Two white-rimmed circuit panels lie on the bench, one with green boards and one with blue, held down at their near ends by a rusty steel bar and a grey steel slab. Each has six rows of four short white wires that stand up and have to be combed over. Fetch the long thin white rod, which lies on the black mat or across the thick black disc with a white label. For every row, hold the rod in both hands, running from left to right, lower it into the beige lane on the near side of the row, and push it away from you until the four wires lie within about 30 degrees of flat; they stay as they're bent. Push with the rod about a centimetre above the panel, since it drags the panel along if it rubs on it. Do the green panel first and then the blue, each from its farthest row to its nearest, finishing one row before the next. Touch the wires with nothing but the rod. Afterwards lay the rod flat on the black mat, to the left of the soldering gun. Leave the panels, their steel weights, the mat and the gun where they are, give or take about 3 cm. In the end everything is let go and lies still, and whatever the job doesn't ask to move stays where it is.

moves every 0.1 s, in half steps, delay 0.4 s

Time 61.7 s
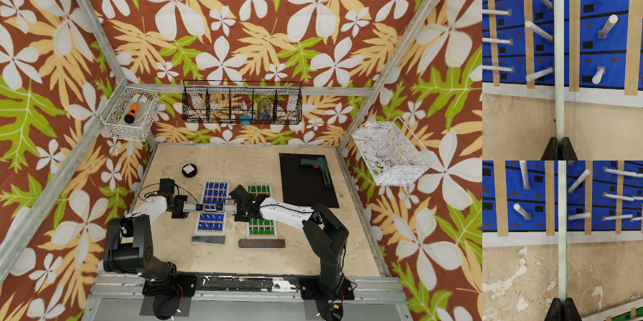C552 R495717348464588532504467594005 L441723352533590528496531405005

R508546496496502495496 L507506483
R512536497496504492496 L511502486496502495496
R511522518498502493496 L515494513500502493496
R510512540499498494496 L516486542503500492496
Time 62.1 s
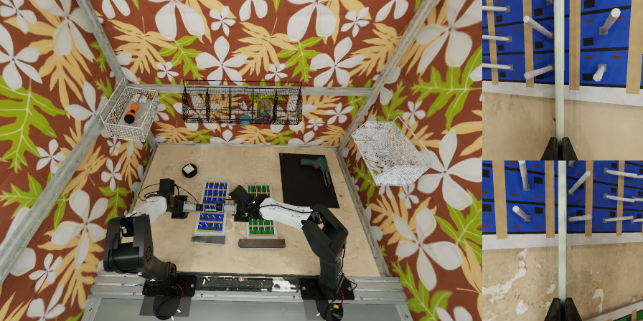C552 R494718348464587532504467594005 L440724352532590529496532405005

R518512553498498493496 L518486560503500492496
R525510558497498490496 L521482570503500492496
R529510556496498489496 L523484564502500491496
R526510552494500488496 L523488557499500492496
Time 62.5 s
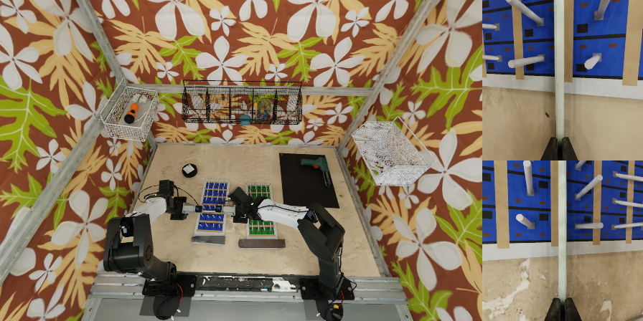C552 R492721349462587531504468595005 L438726352530591528497530405005

R527504537494500488496 L522484534494500491496
R529498524492502487496 L523478512490502490496
R526452495497506490496 L521442485494502491496
R524410478500512493496 L518412466497504490496
